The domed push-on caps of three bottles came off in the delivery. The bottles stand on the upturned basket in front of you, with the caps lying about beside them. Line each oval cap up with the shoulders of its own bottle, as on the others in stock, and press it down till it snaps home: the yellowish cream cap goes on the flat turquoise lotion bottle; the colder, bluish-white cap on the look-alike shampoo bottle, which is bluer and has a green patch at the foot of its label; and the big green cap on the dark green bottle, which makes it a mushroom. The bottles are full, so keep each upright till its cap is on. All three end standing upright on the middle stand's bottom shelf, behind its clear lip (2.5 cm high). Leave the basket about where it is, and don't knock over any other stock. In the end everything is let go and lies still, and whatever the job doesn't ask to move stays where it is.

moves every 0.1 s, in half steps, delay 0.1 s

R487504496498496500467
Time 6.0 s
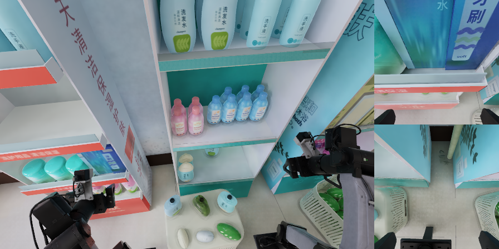C547 R599648331494589545599500513092 L417645312491554584599500510092

R471508493498494500467
R446516484496488499483
R431520478494486499500
R437516477496490499500
R441516478496494499500
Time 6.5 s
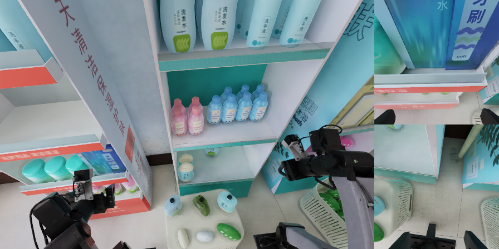C547 R589651329489591541597501525060 L417645312491554584599500510092

R439520477494496497500
R431522478494494497500
R454514486
R455514488498504498500
R449516489498502498500
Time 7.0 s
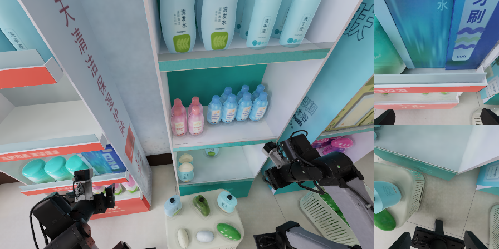C547 R574654324485593535592501538060 L417645312491554584599500510092

R430522484496492497500
R450520493
R450520495497500495500
R443520492497498495500
R427524487495492495500
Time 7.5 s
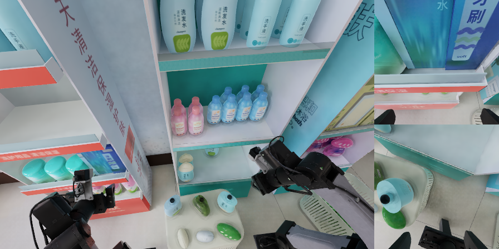C547 R560658320483594529587501548060 L417645312491554584599500510092

R446518495
R446518495498498498500
R439516491499494496500
R424520485499488496500
R440514494500494498500
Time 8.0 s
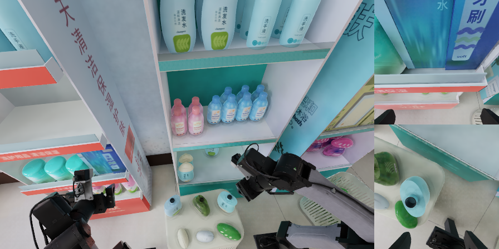C547 R546663315484596522582500558060 L417645312491554584599500510092

R440508494502496500500
R437508491504498503500
R422514482504494501500
R439508491
R439510489505506505500
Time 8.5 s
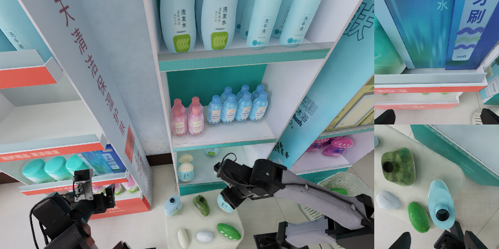C547 R535668311485597519577500564060 L417645312491554584599500510092

R438512485507510507500
R427520475507510505500
R442516486507512505500
R444522486509518506500
R442522482511522508500
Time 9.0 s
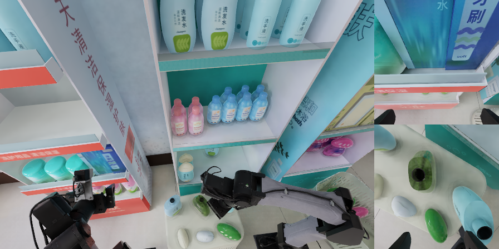C547 R522674306484597520578500563060 L417645312491554584599500510092

R434534470511524506500
R450530481510522504500
R452530484511524506500
R449530481513526506500
R440538471513526506500
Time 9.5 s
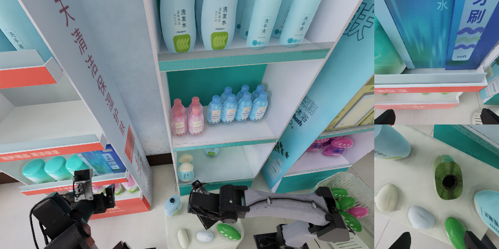C547 R512680298483595525583500556060 L417645312491554584599500510092

R451532479510522504500
R448526483511524508500
R440520481512526510500
R434526472515526509500
R447524479513522506500
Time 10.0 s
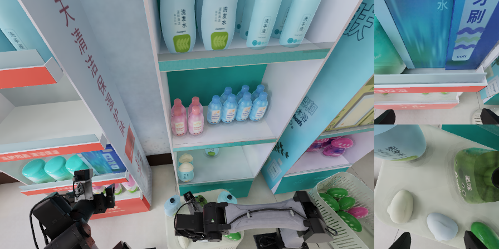C547 R503688292485595529587499549060 L417645312491554584599500510092

R458520487513520506500
R463512491513520506500
R463510491511518506500
R467512490511516504500
R477510494510514502500
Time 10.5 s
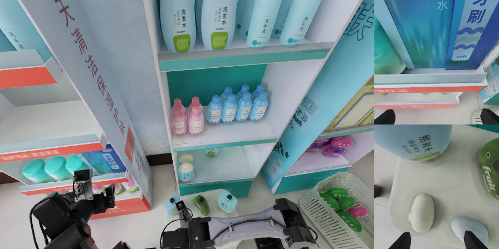C547 R494694286485593533591500541060 L417645312491554584599500510092

R482506499510512502500
R489502502510508500500
R491502503510508500500
R490504500510508500500
R488506500511508498500
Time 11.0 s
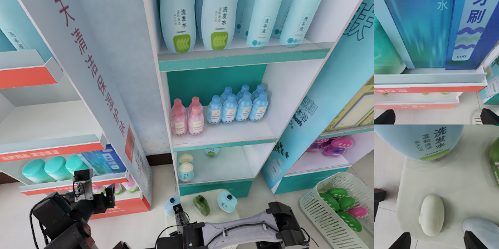C547 R490695284484592535593502537060 L417645312491554584599500510092

R488508498509508497500
R494506501509506497500
R501502504509506495500
R503500507509504495500
R505500509509504495500
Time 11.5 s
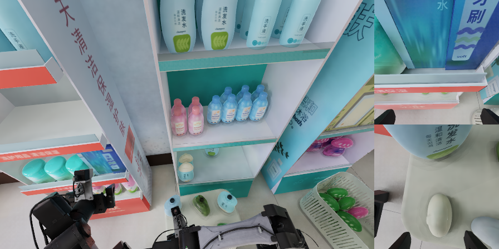C547 R488697283484592536594503535060 L417645312491554584599500510092

R507500509509502495500
R507500509509502495500
R507500507507502495500
R508502503505502495500
R510500504503502494500
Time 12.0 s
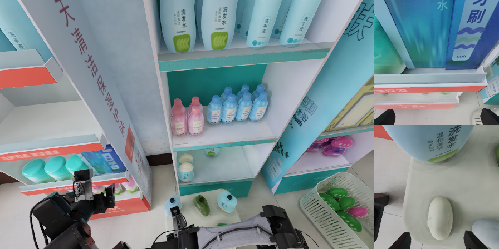C547 R487697284485591539594501534060 L417645312491554584599500510092

R508500501
R506500501
hold
hold
hold
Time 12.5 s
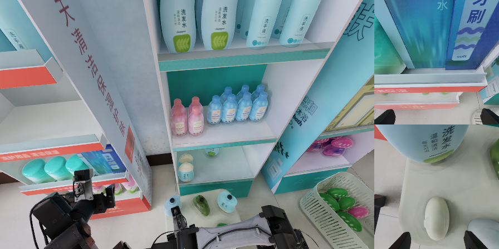C547 R488697284487591540594499533060 L417645312491554584599500510092

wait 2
R500514500
R500528498500502500500
R500548498
R500562498500504500500
R496558499
R490550498499504506500
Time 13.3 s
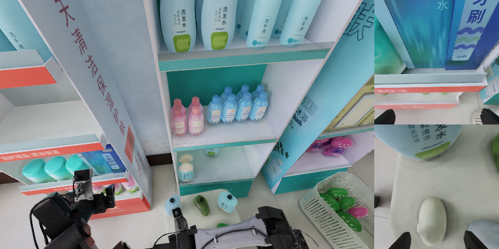C547 R490702284490591540595496532060 L417645312491554584599500510092

R488540498499502508500
R490538498499502508500
R490536498499502506500
R492530499
R492528499
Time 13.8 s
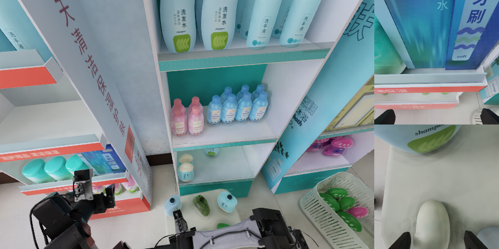C547 R489708284490591540595497531060 L417645312491554584599500510092

R496528499
R496530499
R498532500
R496526499
R496520499
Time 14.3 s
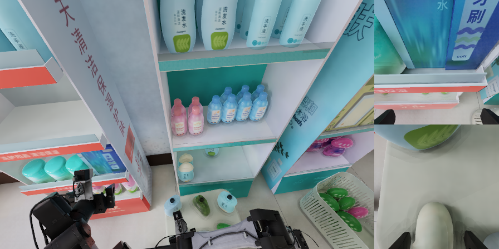C547 R489711284490591540595497531060 L417645312491554584599500510092

R496514499
R498512500
R498512500
R498510500
R500510500500500502460
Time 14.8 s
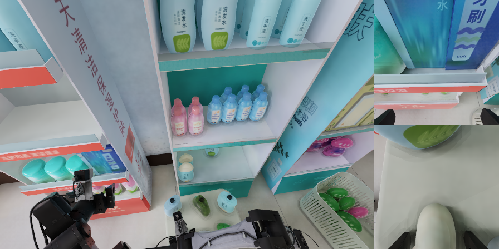C547 R489712284488591540595498531060 L417645312491554584599500510092

R502508500500500502460
R508508499498498498460
R508508499498500498460
R508508499497500495460
R508508499
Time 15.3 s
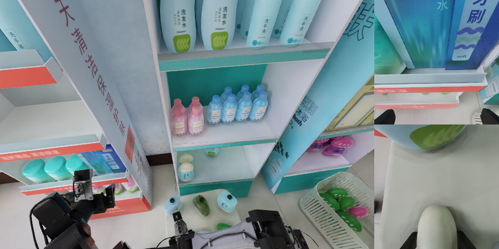C547 R488712284486590541595500531042 L417645312491554584599500510092

R508508499
R508508499
R508508499
R508508499
R508508499
R508508499
R509508497
R509508497
R508508499
R508508499
R508508499
R508508499
R509494497497494495490
R511482494497490495490
R514450490497480495490
R517420487497470495490
R532384489496456497490
R544356491496448499490
R570356508494442499490
R590374522494440497490
